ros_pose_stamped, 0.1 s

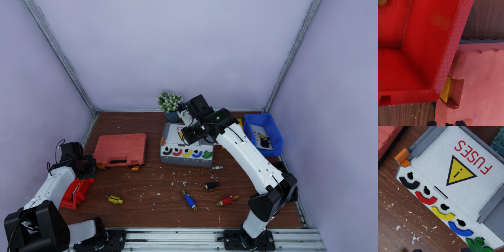R 329 -64 291, 45 33 -83, 59 -81 0, 32. L 288 397 94, 49 10 -86, 85 17 50, 17. Camera -117 -69 877, 64 1 -77, 0 -100 -1
right_pose: {position: {x: 0.3295, y: -0.0644, z: 0.2915}, orientation: {x: -0.910, y: -0.294, z: -0.278, w: 0.092}}
right_gripper: {position: 0.0315}
left_pose: {position: {x: 0.2877, y: 0.3968, z: 0.0943}, orientation: {x: 0.613, y: 0.746, z: 0.202, w: 0.164}}
left_gripper: {position: 0.0166}

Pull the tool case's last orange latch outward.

right_pose: {position: {x: 0.3296, y: -0.0643, z: 0.2913}, orientation: {x: -0.910, y: -0.294, z: -0.278, w: 0.092}}
right_gripper: {position: 0.0322}
left_pose: {position: {x: 0.2888, y: 0.3968, z: 0.0911}, orientation: {x: 0.612, y: 0.747, z: 0.202, w: 0.162}}
